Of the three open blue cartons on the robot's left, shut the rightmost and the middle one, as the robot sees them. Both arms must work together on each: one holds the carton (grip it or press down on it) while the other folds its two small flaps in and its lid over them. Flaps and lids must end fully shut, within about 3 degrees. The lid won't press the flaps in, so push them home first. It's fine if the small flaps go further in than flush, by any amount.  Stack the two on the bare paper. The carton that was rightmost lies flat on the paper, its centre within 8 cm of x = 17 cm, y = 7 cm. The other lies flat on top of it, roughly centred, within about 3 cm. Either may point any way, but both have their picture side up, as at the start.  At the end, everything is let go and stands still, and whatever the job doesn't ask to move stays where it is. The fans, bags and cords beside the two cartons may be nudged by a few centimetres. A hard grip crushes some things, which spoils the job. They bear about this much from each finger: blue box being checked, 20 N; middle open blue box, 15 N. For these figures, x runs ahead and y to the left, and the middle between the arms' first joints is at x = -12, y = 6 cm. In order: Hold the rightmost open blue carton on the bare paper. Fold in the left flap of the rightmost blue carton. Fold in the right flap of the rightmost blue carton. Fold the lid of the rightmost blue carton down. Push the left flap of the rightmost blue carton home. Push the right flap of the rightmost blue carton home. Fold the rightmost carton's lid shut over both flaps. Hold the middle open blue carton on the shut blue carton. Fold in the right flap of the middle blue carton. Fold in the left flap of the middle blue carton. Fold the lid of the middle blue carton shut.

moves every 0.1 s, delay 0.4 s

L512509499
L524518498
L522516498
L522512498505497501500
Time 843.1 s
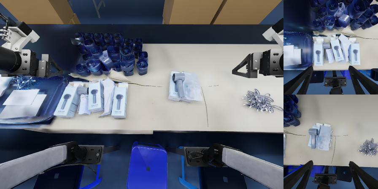C562 R591564303501588548600500498092 L414566307503590544600499495092

L522511500507495501500
L530518499506495501500
L521511502506495500500
L519511504506494501500
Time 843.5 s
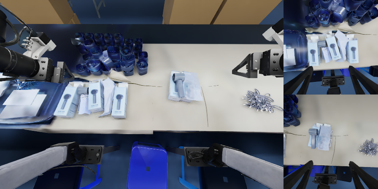C562 R591564303501588548600500498092 L422574306505591540600498493092

L522513504507493501500
L530518501506495501500
L521512502506495500500
L519511504507493500500
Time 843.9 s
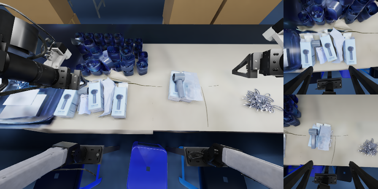C562 R591564303501588548600500498092 L431580304505591540600498492092

L522513504508493500500
L530518502507495500500
L521511503506494499500
L520511505507493499500
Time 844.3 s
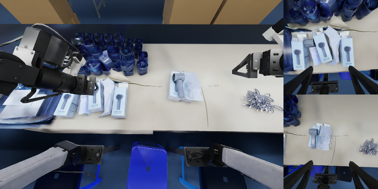C562 R591564303501588548600500498092 L440588303503591541600499493092

L524516506506493499500
L531524503505495500500
L523518504504494500500
L519519506505494500500
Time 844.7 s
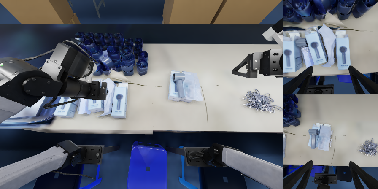C562 R591564303501588548600500498092 L450593301504590544600499494092

L516519506505494500500
L516523504504495501500
L515521504504495501500
L511514505505496500500
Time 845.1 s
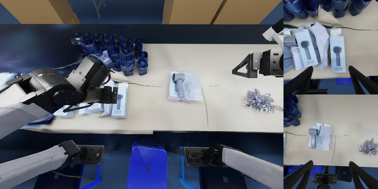C562 R591564303501588548600500498092 L459601300503589545600499495092

L507511506505496500500
L505510505504496500500
L504511504503497501500
L503510503503498502500
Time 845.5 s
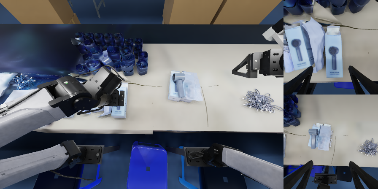C562 R591564303501588548600500498092 L464608299502589545600500496092

L502509503503498502500
L502509503503498502500
L502510503503498502500
L501508502502498502500
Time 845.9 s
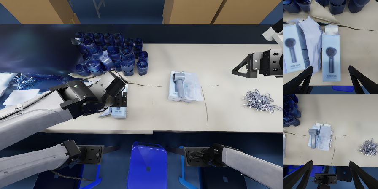C562 R591564303501588548600500498092 L466611300502588547600498498092

L499505502502499502500
L498502502502499502500
L498502502502499502500
L497502501502499502500
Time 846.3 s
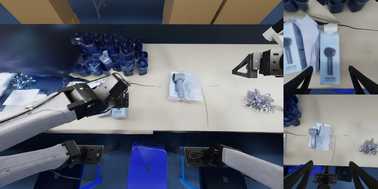C562 R591564303501588548600500498092 L467614300502588547600498499092

L497502501502499502500
L498501501
hold
hold
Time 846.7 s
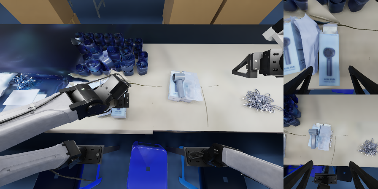C562 R591564303501588548600500498092 L467614300502588548600498499092

hold
hold
hold
L499511503500500500495
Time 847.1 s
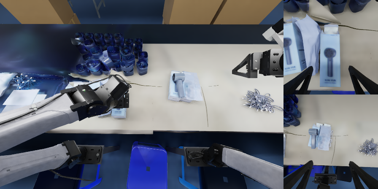C562 R591564303501588548600500498092 L467614301501587549600499499092

L498521507500501500495
L497520506
L499519506
L501515507
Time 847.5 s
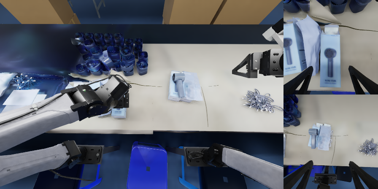C562 R591564303501588548600500498092 L467615301501587550600499500090

L501516506
L499516504
L499510504
L500508504
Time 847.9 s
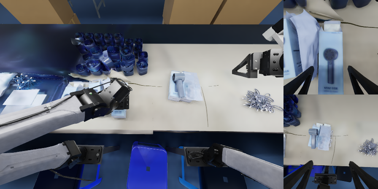C562 R591564303501588548600500498092 L467622301500587549600500500088

L500508504
L499510503
L498510502
L498508502
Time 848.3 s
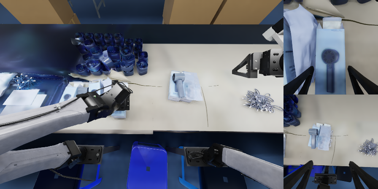C562 R591564303501588548600500498092 L467626302500587550600500500088

L498506502499501500495
L498505502499501500495
L498504501499502500495
L497503501499501500495
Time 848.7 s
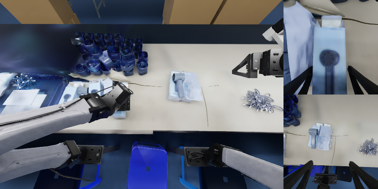C562 R591564303501588548600500498092 L467629302500587550600500500088

L497503500499501501495
L497502501499501500495
L497502501499501501495
L498502500499501500495
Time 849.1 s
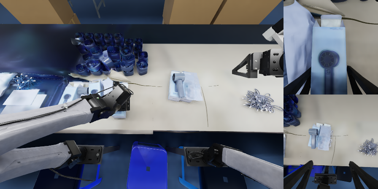C562 R591564303501588548600500498092 L467629302501587550600499500081

L499501499499502500495
hold
hold
hold
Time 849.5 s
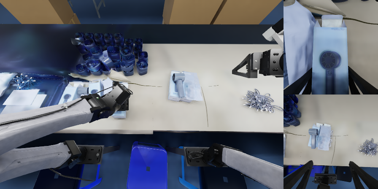C562 R591564303501588548600500498092 L466630303500586550600500500074

L501500499
L501500499499500499495
L501500499499500499495
L501500499499500499495
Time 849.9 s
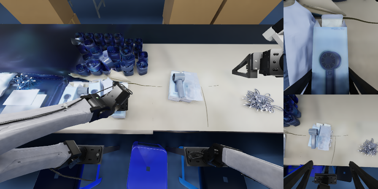C562 R591564303501588548600500498092 L466630303500587550600501498071

L501500499499500499508
hold
hold
hold
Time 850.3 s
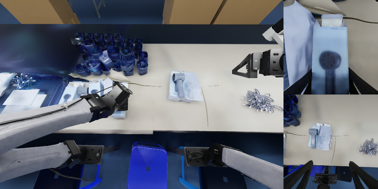C562 R591564303501588548600500498092 L466630303500587550600500498070

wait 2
R490503501502493502500 L508488499
R481507501504485504500 L516476499
R475508502506481505500 L518462500500502500500
R472502501508480506500 L518452501500503500500
R472496502510480506500 L511452498500503501500
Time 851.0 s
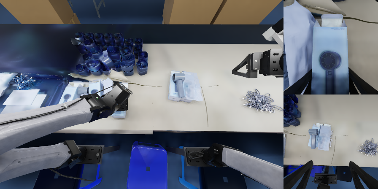C562 R591564303501588548600500498092 L466630303501587550600500498070

R468497503511478507500 L509455495499510502500
R464500503511475508500 L510458494500518502500
R461501503511472508500 L512464495500524503500
R459500503512471509500 L513468496500527503500
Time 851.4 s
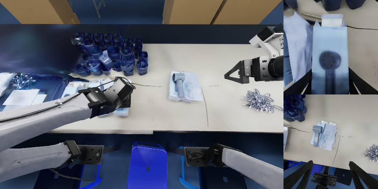C562 R585569303490587548599504513092 L472619305504587550600498496070

R459499502512471509500 L514472498500529502500
R458499501513471509500 L513473500501529501500
R458498501513471509500 L514472500502529500500
R458498500513471510500 L516471500502530499500
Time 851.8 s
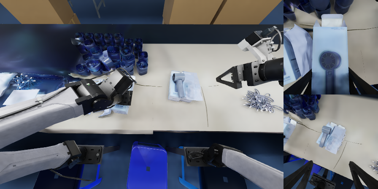C562 R577573304474583549593509535092 L476610304512587547597499477070

R459498500513471510500 L517470500503530499500
R459499500512471511500 L517471500502530499500
R459501500511471511500 L517474499502530499500
R460503500510471511500 L517477499501530500500
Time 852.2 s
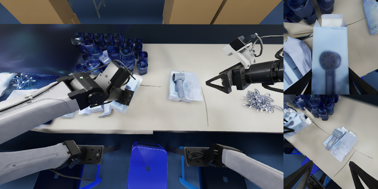C562 R567576305456577546581511558092 L479606304523588541588499452070

R460504499509471511500 L518483498500531500500
R461504499509471512500 L519487497499531501500
R461503498509471512500 L519489496499531501500
R461504497508471512500 L520488496499531500500
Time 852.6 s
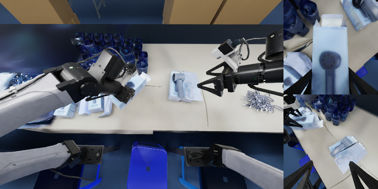C562 R557578305441570539563510577092 L483599305535586536572499430070

R461503495508471512500 L520489496499531500500
R463502495508473512500 L519491496499529499500
R472497495507480511500 L515493494499522499500
R476493495507483511500 L513495493499520500500
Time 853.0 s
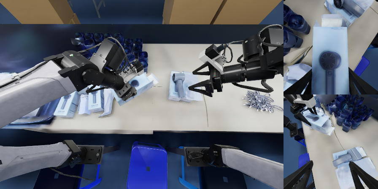C562 R548582306428564526539508592092 L488597306543587524549500413070

R478491496506484510500 L512494494498518500500
R478492496504485510500 L512494496498517499500
R480491497503487509500 L510495495498515499500
R484488496502490508500 L507496494498511499500
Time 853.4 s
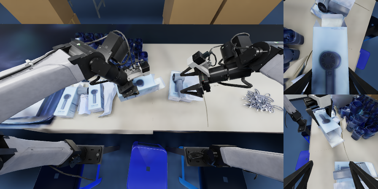C562 R540586306420559513519504598092 L492596306547587514528500404070

R488486495501493507500 L508495495498511499500
R491486494499495507500 L510494496498513499500
R492487493498497507500 L512495496497514500500
R492488493497497506500 L512496495497515500500
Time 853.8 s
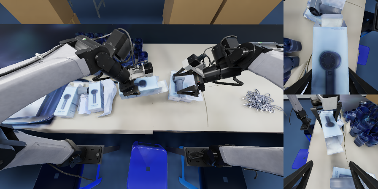C562 R536588307417556506507499600092 L495595306549587508515501401070

R493488493496497506500 L508497494497511500500
R494490494497498505500 L505497492497507500500
R496494495497499504500 L503496492497504499500
R498498496497499502500 L503495493497503499500
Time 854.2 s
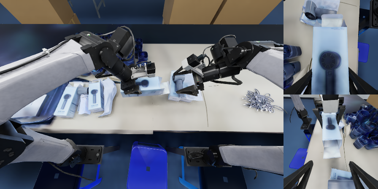C562 R535587307417555506505497600092 L497595307549587503503502400070

R499499497 L503495493497503499500
L503496494496502499500
L503496495497502499500
L502499496
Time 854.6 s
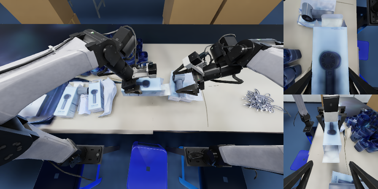C562 R534584306414551503503499600092 L498595307549587501499502400070

L501501497
hold
hold
hold
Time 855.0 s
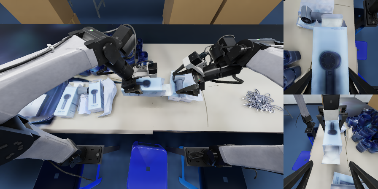C562 R534584305414551502503501600092 L499594306550586499497500400070

hold
hold
R489510501501501494500
R480517501500501489500
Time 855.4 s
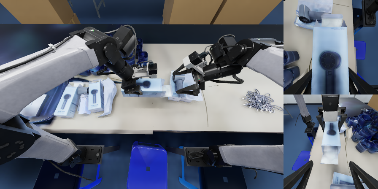C562 R534584305414551502503501600092 L498594305550586497497499400070

R480519502501502488500
R485521504500504487500
R491521506501506488500
R491519505501506488500
R493518505501505490500
R498513505501505492500
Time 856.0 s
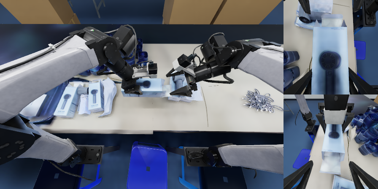C562 R526587304418557498499501600092 L498594305550586497497499400070

R501511506501505495500
R502510506501505496500
R501509505501504497493
R501510503501503497493
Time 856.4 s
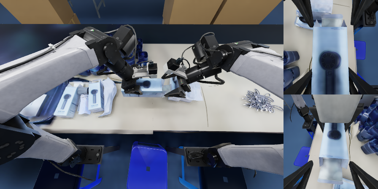C562 R522591304423564499499501600092 L498594305550586497497499400070

R502509503501503498489
R502509503501503498492
R502509503501503498482
R502508503501503498486
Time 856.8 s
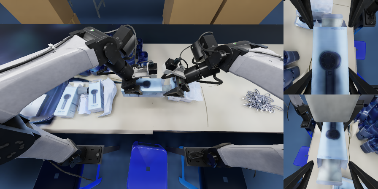C562 R522591305424565500501501600086 L498594305550586497497499400070

R502506502501503498477
R501502502501502499483
R500499500501501499474
R500498497500500500483 L500500502
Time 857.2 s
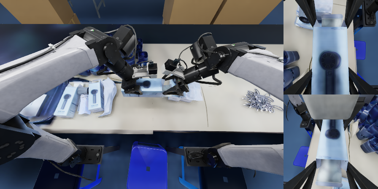C562 R522593305425566500502501600065 L498594305550587497497498400070

R497498495499499506492 L500500503
R494498493499499513500 L501499504
R491497494498499516500 L501499504
R489494496498499518500 L502499506502498500500
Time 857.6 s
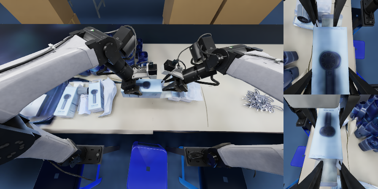C562 R522594307426567504505498600032 L498594304550587495495497400070

R489490497499498517500 L503498507503498499500
R491488498500498514500 L503498507503498499500
R492486497500497511500 L504498506503499498500
R493485496500497509500 L504497506503499498500
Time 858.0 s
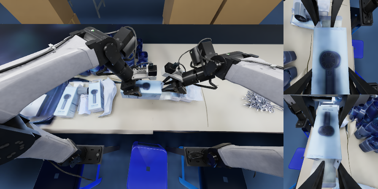C562 R521596306421561505506499600032 L498595303549587494495496400070

R494485495500497508500 L504497505503500498500
R494486495500496508500 L504498505502500498500
R494486494500496508500 L503498504
R494487493500496508500 L503498504
